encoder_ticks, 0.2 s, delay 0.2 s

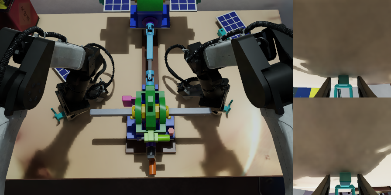R joints 20 150 91 -46 16 -47, 361 -229 14, -13 -34 -93, 93 -36 0, 44. L joints -19 152 93 -51 -17 38, 349 243 16, -21 39 -90, -87 -49 -1, 43. Camera 12 -7 856, 41 0 -91, -1 -100 -1
2279,3759,3087,1530,2232,1515,44,1831,3776,3110,1465,1849,2486,43

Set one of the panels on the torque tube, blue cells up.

2257,3714,3142,1480,2186,1553,44,1852,3701,3149,1327,1902,2436,44
